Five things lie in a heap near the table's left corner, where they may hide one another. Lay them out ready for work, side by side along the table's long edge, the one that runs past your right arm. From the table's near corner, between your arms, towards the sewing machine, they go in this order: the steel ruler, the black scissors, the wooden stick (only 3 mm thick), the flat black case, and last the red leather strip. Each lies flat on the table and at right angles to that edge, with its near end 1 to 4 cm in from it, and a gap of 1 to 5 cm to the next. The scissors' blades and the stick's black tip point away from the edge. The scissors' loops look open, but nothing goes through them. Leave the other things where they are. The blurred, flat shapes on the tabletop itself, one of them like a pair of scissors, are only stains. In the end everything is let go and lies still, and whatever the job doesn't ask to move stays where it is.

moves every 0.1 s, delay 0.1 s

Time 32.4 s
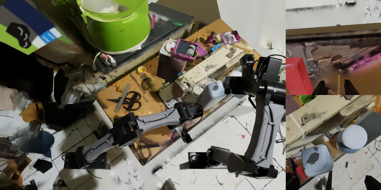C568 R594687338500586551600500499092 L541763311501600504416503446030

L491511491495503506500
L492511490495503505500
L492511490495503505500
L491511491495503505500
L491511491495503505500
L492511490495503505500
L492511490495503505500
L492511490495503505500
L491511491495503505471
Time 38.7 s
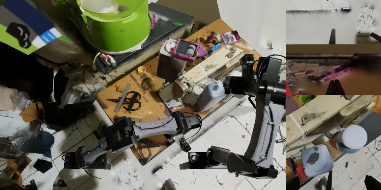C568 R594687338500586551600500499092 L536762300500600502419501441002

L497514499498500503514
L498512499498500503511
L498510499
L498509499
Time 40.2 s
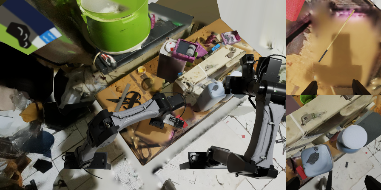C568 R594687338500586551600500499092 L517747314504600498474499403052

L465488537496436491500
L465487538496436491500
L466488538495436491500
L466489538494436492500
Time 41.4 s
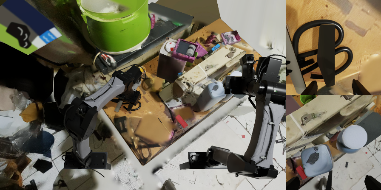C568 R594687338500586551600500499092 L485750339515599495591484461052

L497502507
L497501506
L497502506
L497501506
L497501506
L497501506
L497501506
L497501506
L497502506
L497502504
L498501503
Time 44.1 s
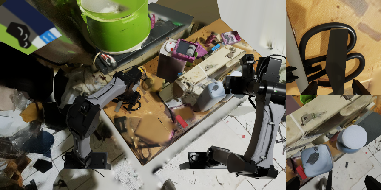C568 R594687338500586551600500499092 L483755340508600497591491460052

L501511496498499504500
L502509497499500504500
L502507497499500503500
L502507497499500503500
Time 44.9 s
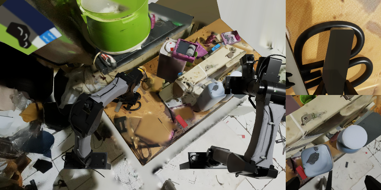C568 R594687338500586551600500499092 L482758340505600495591493459027

L503503497500500502474
L503503497500499502474
L502484494499497503490
L501464490499494503490
L518456484499485503490
L534451478500476503490
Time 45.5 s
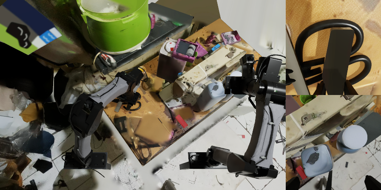C568 R594687338500586551600500499092 L483756340505600494592493462027

L553461470501465503490
L561473464501455504490
L562485461500449505490
L560495462499445505490
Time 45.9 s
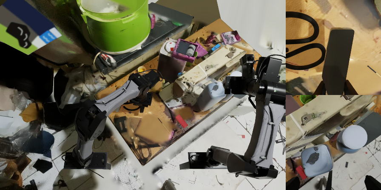C568 R594687338500586551600500499092 L502745332508600499599492487027

L558501463499444505490
L556501464500443505490
L558502467501448503490
L559505468502452502490
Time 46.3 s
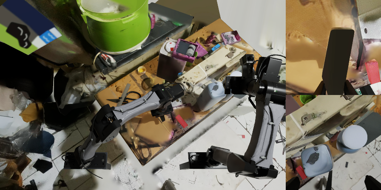C568 R594687338500586551600500499092 L525746321508600501594492532027

L547514476502467500490
L535521483502481500490
L512522489502490503490
L505517495502495503490
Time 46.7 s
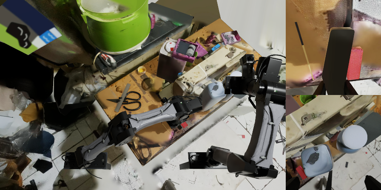C568 R594687338500586551600500499092 L542753312508600502583492556027

L501509498502497502490
L498507498500498502490
L497507498500498502490
L498505497
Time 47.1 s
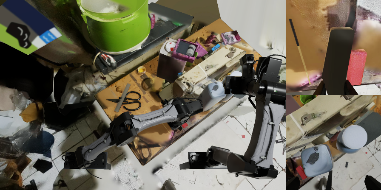C568 R594687338500586551600500499092 L542755312508600503582492557027

L499504496
L500501497
L500501497
L500500497
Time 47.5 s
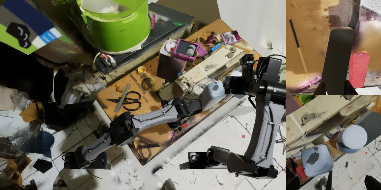C568 R594687338500586551600500499092 L542756312507600502582493557027

L500500496
L500500496
L500500496
L499500497
L499500497
L499500497
L500500496
L500500496
L499500498
hold
hold
L499500498
L499500498
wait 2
L498505499500496502490
L497510499500493504490
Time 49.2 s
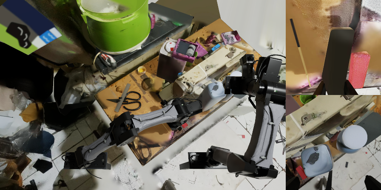C568 R594687338500586551600500499092 L542756312507600502581493559027

L496514499499493505490
L496518498499495505490
L496517498499498505490
L497513498499500504490
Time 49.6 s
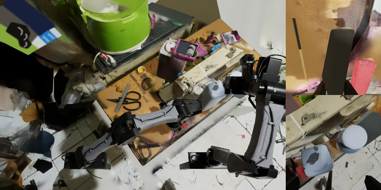C568 R594687338500586551600500499092 L541759312505600502577495563027

L497511498500500504490
L497511498500501504490
L498510498500501503490
L498509498500501503490
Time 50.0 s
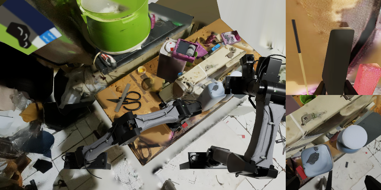C568 R594687338500586551600500499092 L541761312503600501577497564027

L498507498500501503514
L498507498500501503514
L498506498500501503512
L499506498
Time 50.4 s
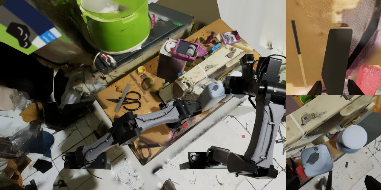C568 R594687338500586551600500499092 L541761312502600502577497564039

L499506498
L499505498
L497483499500502501500
L496461501501504499500
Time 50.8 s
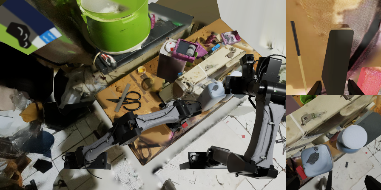C568 R594687338500586551600500499092 L540762312502600501577498564039

L487451511504510495500
L477447521506516490500
L459450526509527486500
L454453536513534480500
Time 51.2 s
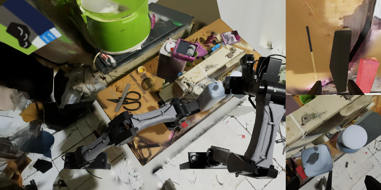C568 R594687338500586551600500499092 L535754312504600502582496557039

L449463538516539478500
L451471536519543477500
L452478533521546479500
L453479533523547479500
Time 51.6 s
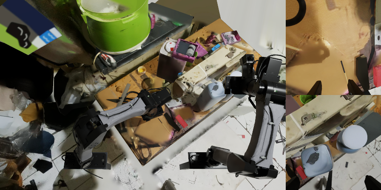C568 R594687338500586551600500499092 L506747322518598510594480527039

L454479534527548479500
L453480533529549480500
L452482532531545482500
L452484533532541483500
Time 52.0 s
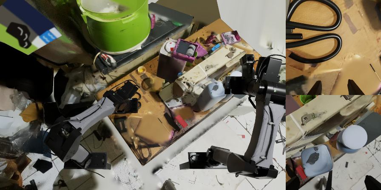C568 R594687338500586551600500499092 L485747330533593516594467494039

L461496527524529487500
L470506522516519491500
L488505516510513493500
L499503512507508494500
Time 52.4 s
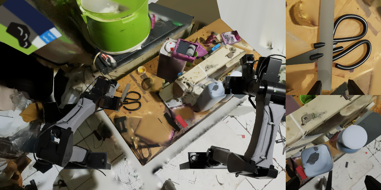C568 R594687338500586551600500499092 L466752336543588522589464472039

L504501508505506495500
L505500505505505496500
L505498506505505495500
L506496507505504495500
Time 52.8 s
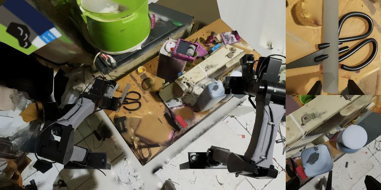C568 R594687338500586551600500499092 L466754336543588521589464471039

L506495507505504495500
L507494507505504495500
L506494506504504495500
L506494506504504495500
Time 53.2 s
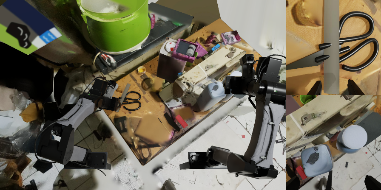C568 R594687338500586551600500499092 L465754337543588522588464471039

L506494506504504495500
L506494506504504495500
L506494506504504495500
L506494506504504495500
L506495506504504496500
L505496504503503497500
L504498502
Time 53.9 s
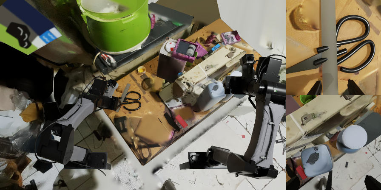C568 R594687338500586551600500499092 L466753338546586523586462467039

L502499501
L501499501
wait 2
L501506499497500499500
L501512497494499499500
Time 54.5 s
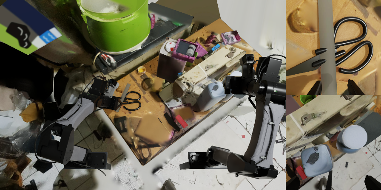C568 R594687338500586551600500499092 L467753338547585523586461466039

L500516496493499500500
L500516495493499501500
L500513496494499501500
L500511497495499501500
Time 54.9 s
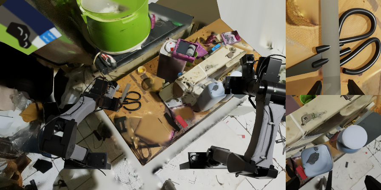C568 R594687338500586551600500499092 L467758337546587517586460469039

L500509498496499500500
L500507498496499500500
L500505499497499500500
L500505498497499500500
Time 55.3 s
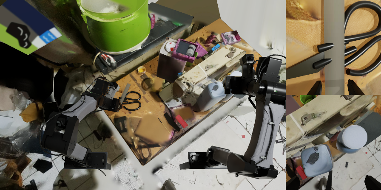C568 R594687338500586551600500499092 L466760336546588515586459470039

L500505498497499501500
L500505498
L500505498
L500505498
L500505498
L500505498
L500505498
L500505498
L500505498497499501461
L500505498497499501461
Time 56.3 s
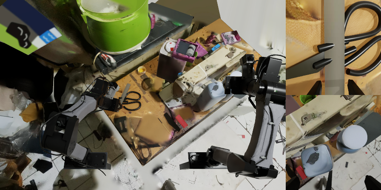C568 R594687338500586551600500499092 L466761336546587514586459471027

L500504498498499501474
L500504498498499501474
L500504498498499501474
L498487492497501502490
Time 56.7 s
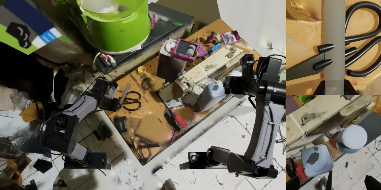C568 R594687338500586551600500499092 L467761336547587514586459470027

L497471487497503503490
L500459477504517508490
L504450471512532511490
L507457469519547513490
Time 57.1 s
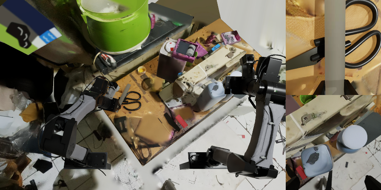C568 R594687338500586551600500499092 L467753333545588513584463460027

L509470467521558515490
L506484466520561515490
L505488467519563514490
L505487468519563511490
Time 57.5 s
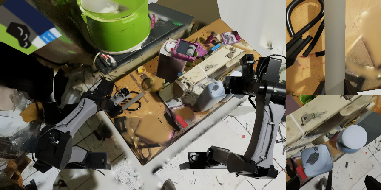C568 R594687338500586551600500499092 L471748325542591506555480419027

L507486470519564509490
L507488470518564507490
L506492470516565506490
L505495470514565504490
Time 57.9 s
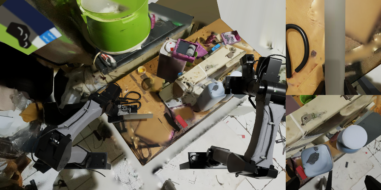C568 R594687338500586551600500499092 L475748315536593496489499401027

L505497470512565503490
L508499471511561501490
L510501471509558500490
L508510475506542500490
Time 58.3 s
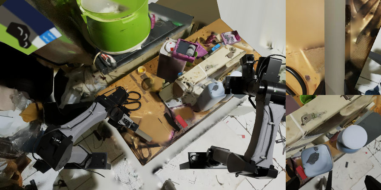C568 R594687338500586551600500499092 L480749308532594488434513426027

L506518477503528500490
L501518481499513502490
L499515484497505503490
L500508490498501502490
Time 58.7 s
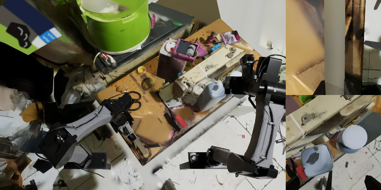C568 R594687338500586551600500499092 L481754303528594483420514442027

L500505492498501500490
L499504491
L499502491
L499500492
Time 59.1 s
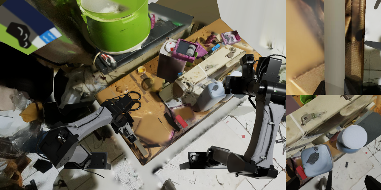C568 R594687338500586551600500499092 L482755303529594484420515442027

L499499492
L499500491497501501490
L498500491497501501490
L498500491497501501490
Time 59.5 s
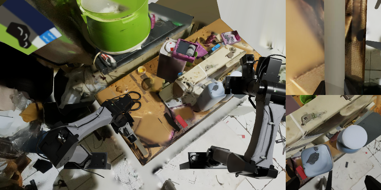C568 R594687338500586551600500499092 L482755303529594484420515442027

L498499491497501501490
L498499491497501501490
L499499491497501501490
L498499491497501501490
L498499491497501501490
L498499491497501501490
L498499491497500501490
L498499491497501501490
L499499491497500501490
L499498492497500501490
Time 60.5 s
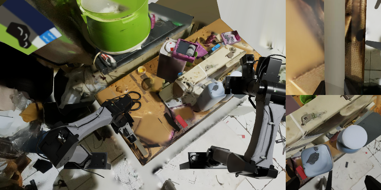C568 R594687338500586551600500499092 L482756303529594484420515442027

L499498492497500501490
L499498492497500501490
L499498492497500501490
L499498492497500501490
L499498493
L498498494
L497499495
L497499495
